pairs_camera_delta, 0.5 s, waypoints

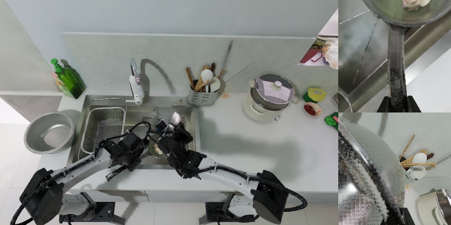R 46 56 858, 10 -67 73, 68 -49 -54, 13. L -161 229 941, 16 36 92, 72 59 -36, 22. Camera 1217, 2 -52 -85

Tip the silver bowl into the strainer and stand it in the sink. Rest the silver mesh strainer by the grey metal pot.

R: position x=+4 y=-3 z=-4 rotation rx=+1.1 ry=+1.0 rz=+1.0 grip=-13 | L: position x=+2 y=-2 z=+1 rotation rx=+0.6 ry=+0.2 rz=-0.3 grip=-22
